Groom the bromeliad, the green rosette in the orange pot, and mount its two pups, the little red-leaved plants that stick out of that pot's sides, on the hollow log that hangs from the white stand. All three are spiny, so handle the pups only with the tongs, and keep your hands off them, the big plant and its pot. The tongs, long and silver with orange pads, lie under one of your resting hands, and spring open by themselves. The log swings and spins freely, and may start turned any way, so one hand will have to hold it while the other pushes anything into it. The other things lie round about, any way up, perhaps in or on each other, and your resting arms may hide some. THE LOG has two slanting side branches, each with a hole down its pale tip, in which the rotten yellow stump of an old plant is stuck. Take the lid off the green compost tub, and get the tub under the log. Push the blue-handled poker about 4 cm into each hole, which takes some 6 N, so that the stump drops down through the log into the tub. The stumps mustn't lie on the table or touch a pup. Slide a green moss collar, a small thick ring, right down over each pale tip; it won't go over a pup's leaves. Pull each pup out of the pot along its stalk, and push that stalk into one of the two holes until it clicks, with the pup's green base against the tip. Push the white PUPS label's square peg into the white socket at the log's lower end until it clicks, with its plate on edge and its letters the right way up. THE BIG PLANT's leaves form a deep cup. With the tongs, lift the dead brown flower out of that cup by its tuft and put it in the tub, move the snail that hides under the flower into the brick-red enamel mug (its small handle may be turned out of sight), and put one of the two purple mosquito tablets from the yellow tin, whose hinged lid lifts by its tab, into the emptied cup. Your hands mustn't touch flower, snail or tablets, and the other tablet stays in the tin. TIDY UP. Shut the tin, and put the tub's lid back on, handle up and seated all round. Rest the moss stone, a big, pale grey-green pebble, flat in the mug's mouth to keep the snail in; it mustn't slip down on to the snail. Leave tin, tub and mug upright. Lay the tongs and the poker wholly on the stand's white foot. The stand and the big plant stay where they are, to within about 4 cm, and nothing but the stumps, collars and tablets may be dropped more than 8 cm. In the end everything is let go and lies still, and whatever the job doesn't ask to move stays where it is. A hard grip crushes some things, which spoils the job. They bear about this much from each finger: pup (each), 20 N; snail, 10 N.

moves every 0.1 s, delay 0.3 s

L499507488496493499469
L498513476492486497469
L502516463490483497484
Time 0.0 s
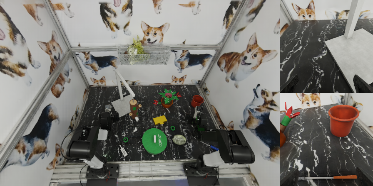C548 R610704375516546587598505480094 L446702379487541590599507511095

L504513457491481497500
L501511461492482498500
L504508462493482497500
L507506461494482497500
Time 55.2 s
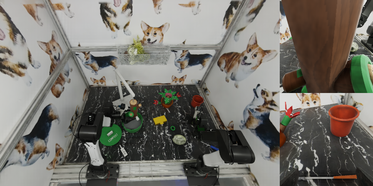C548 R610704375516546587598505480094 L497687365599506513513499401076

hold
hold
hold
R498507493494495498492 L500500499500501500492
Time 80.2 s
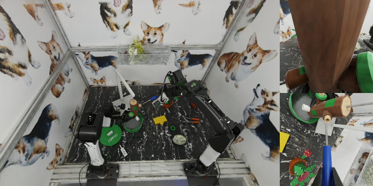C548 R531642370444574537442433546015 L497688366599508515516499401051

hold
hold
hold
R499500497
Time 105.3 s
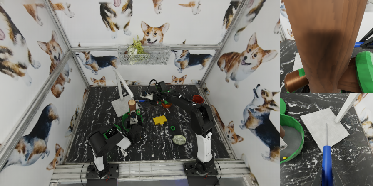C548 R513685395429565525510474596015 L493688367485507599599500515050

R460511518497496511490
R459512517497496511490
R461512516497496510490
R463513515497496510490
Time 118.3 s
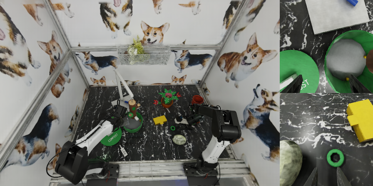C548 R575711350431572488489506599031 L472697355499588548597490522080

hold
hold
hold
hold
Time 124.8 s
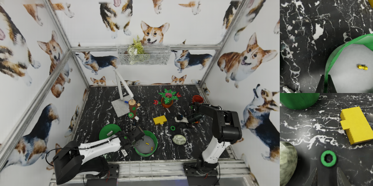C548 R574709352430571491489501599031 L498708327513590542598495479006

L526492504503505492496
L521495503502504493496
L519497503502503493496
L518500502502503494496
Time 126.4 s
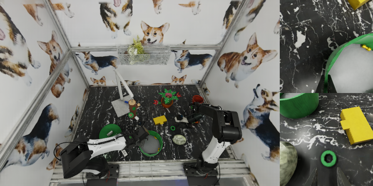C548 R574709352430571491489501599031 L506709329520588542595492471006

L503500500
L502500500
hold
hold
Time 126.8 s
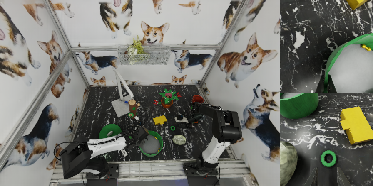C548 R574709352430571491489501599031 L507709329521588542595491470006

hold
L501500501500499499540
L501500501500499499540
L498500500500499501540
L494502499499500503540
L493502498499500504539
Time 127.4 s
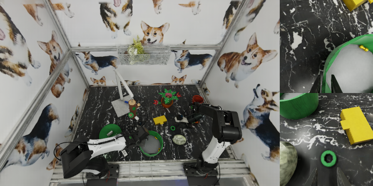C548 R574709352430571491489501599031 L508709329524587542595488470031

L493502499499500504520
L494502499499500504500
L496501500
L498499501
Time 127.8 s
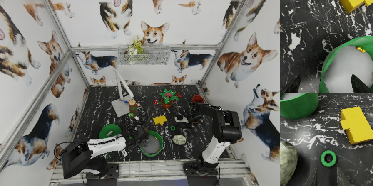C548 R574709352430571491489501599031 L509709329525587542595488471088

L499497502
L501496503
L502496503
L495488496501499501500
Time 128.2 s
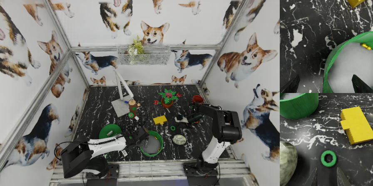C548 R574709352430571491489501599031 L507710328522589541595490471090

L487481489499498503500
L491471489501501500500
L498464491503504496500
L500471497505507494500
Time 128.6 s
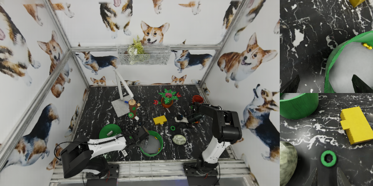C548 R574709352430571491489501599031 L506709328520589541595492471090

L499480502506510493500
L495485506508515492500
L492488509509518491500
L490487511511521489500
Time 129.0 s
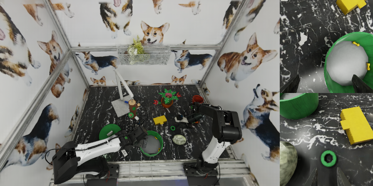C548 R574709352430571491489501599031 L506699326526586544594489467090

L492484512513523486500
L493482512515525485500
L495480512516526484500
L497477513518527484500
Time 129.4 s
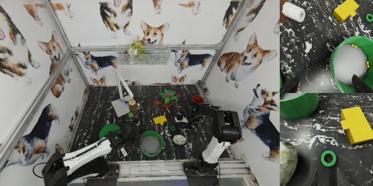C548 R574709352430571491489501599031 L500695330537580548588486455090

L498476514520527483500
L499477515521526483500
L499477515522526484500
L501479515522526484500
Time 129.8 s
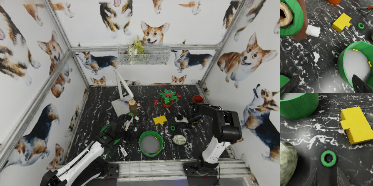C548 R574709352430571491489501599031 L492690338553567552579483442090

L501480515523526485500
L503483514523525485500
L504482513524525485500
L504484512524524485500
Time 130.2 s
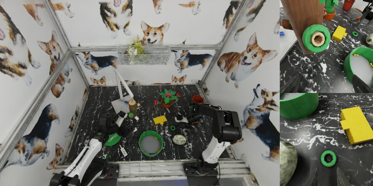C548 R574709352430571491489501599031 L486687346567552552568483429090

L503486512523524485500
L502487512522522485500
L502485513522521485500
L503481508520517488500
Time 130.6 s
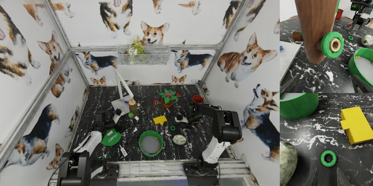C548 R574709352430571491489501599031 L484687353580537547554486417090

L502481506518515490500
L501483504516513491500
L500488505512512492500
L500492503510511493500
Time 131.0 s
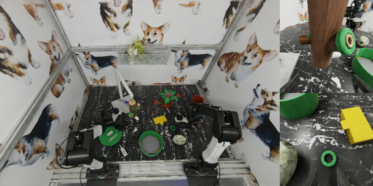C548 R574709352430571491489501599031 L483689358589523539542490410090

L501490499508509494500
L500491499507508494500
L500493499506508494500
L499496501505508494500
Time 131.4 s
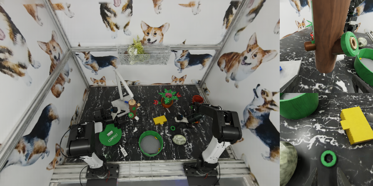C548 R574709352430571491489501599031 L482688361593516534535496406090

L499496500504507494500
L500494497504506495500
L500493495503506496500
L500492494503505496500
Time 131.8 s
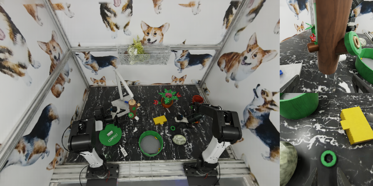C548 R574709352430571491489501599031 L482689363594512531532498405090

L500494494502505496500
L501495493501504496500
L501497492500504496500
L501498493499504497500
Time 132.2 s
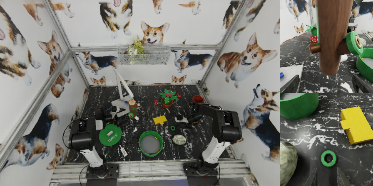C548 R574709352430571491489501599031 L482688364595510530530500405090

L501500493499503498500
L501502495
L501502497
L500502499
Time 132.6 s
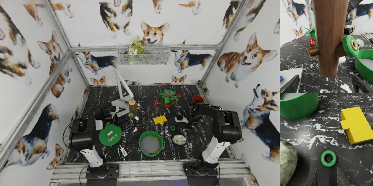C548 R574709352430571491489501599031 L482687363596507528528501404090

hold
hold
hold
hold
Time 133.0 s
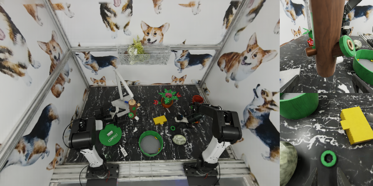C548 R574709352430571491489501599031 L482687362596507526526500403090

hold
L507499505500498500485
L515497510501497501485
L521497510501497501492
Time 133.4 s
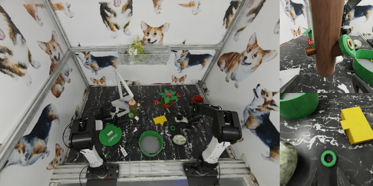C548 R574709352430571491489501599031 L482687362596507526526499403090

L524496510
L516496509501498500500
L513497509
L511497508
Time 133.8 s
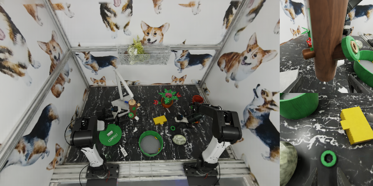C548 R574709352430571491489501599031 L486687363596507526526499403076

L513496507
L510496507
L509497507
L508497507502498500500
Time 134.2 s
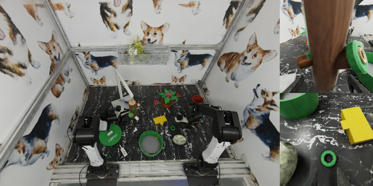C548 R574709352430571491489501599031 L490688364596507526526498403076

L510497506
L511497506
L509496507
L506495507
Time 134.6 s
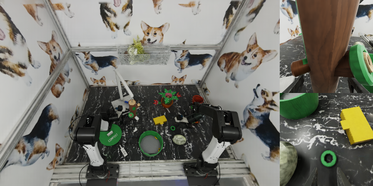C548 R574709352430571491489501599031 L493688365596507526526498403076

L503495507
L502494506
L502494506
L502495506
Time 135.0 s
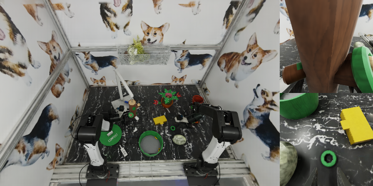C548 R574709352430571491489501599031 L495689365596507525526498403076

L502495505
L502495504
L501497503
L500498501
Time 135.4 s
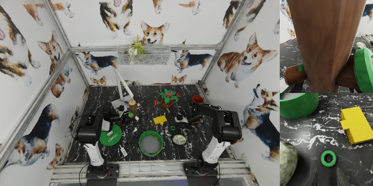C548 R574709352430571491489501599031 L495688365596507526527498404076

hold
hold
hold
R501502502500503500531 L500500500500501500492
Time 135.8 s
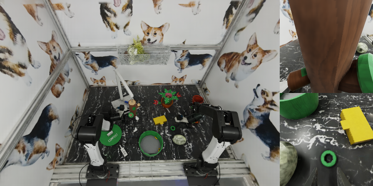C548 R574709352430571491489501599031 L495687366596507527527500404076

R503503503501505499531 L500500500500501500492
R503503503501505499517 L500500500500501500484
R502502502501504499500 L500501499499501500484
R501501502 L500501498499501500484
R500502502 L500501498499501500484
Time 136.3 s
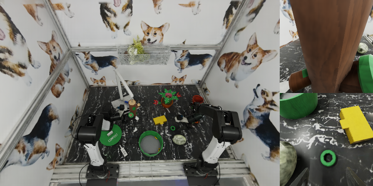C548 R574709353430571493490501600061 L495687367596507527527500404065

R500502501 L500501499499501500484
R500502500 L500501499499501500492
L500501499500500500492
L500501500500500500492
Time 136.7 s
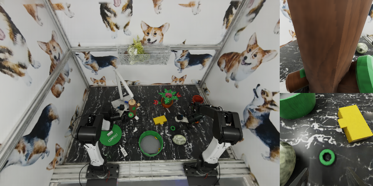C548 R575709353430571494492500600062 L495687366596507527527500404051

hold
hold
hold
hold
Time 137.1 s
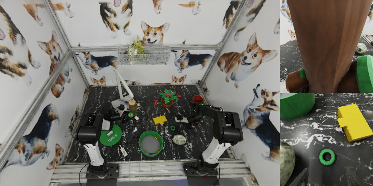C548 R575709353430571495493500600062 L495687366596507526526499404051

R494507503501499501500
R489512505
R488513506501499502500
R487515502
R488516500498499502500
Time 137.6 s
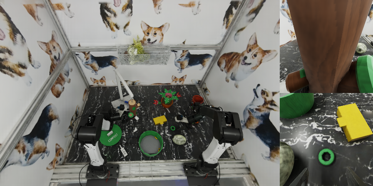C548 R575710354430572496494499600062 L495687366596507526526499404051

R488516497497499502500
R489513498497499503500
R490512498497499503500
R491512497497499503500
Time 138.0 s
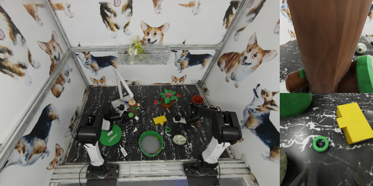C548 R572713354431572497493497600062 L495687366596507526526499404051

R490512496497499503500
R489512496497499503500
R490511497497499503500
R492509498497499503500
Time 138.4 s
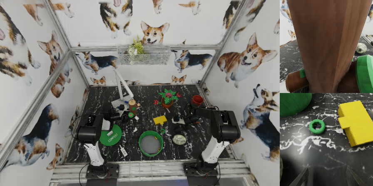C548 R570715354431572496492498600062 L495687366596507526526499404051

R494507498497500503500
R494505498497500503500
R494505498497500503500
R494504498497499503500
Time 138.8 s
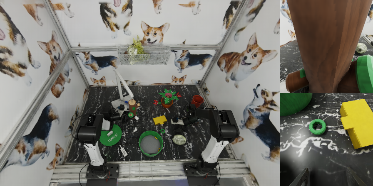C548 R569717353431572496492498600062 L495687366596507526526499404051

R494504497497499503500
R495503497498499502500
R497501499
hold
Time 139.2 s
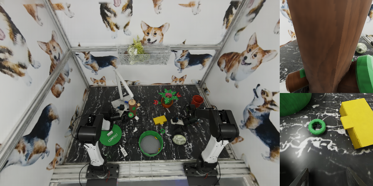C548 R569718353430572495492499600062 L495687366596507526526499404051

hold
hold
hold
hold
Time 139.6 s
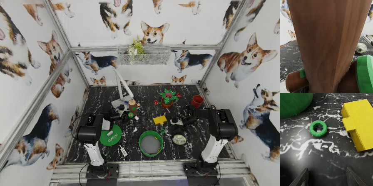C548 R568718353429570494491500600062 L495687366596507526526499404051

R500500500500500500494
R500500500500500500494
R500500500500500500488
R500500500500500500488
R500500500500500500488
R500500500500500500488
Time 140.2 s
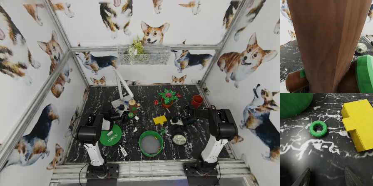C548 R568718353429570494491500600055 L495687366596507526526499404051

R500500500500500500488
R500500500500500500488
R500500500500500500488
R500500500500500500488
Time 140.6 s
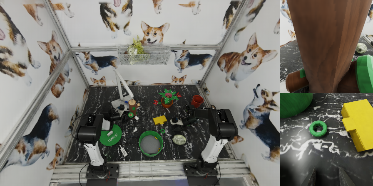C548 R568718353429570494491500600036 L495687366596507526526499404051

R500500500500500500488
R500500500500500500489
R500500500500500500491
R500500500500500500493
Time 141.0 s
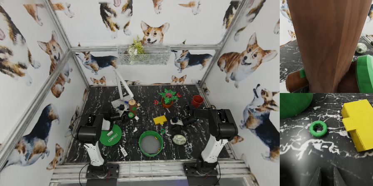C548 R568718353429570494491500600018 L495687366596507526526500404051

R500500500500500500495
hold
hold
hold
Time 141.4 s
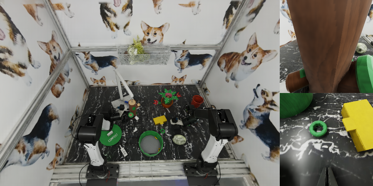C548 R568718353429570494491500600001 L495687366596507526526500404051

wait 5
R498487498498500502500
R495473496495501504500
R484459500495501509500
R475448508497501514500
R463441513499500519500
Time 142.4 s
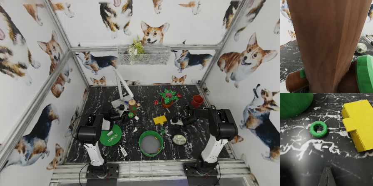C548 R568718352429570493491501600000 L495687366596507526526500404051

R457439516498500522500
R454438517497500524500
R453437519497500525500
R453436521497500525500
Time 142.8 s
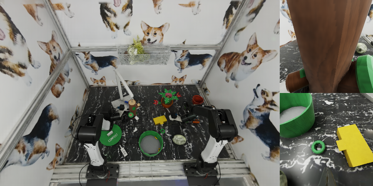C548 R560706355421560490490503599000 L495687366596507526526500404051

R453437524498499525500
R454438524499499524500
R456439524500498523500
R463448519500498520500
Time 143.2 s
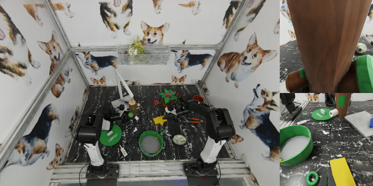C548 R545690360409540487487503599000 L495687366596507526526500404051

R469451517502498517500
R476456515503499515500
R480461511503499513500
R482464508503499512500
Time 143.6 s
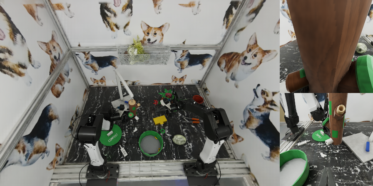C548 R532676364404521483484504599000 L495687366596507526526500404051

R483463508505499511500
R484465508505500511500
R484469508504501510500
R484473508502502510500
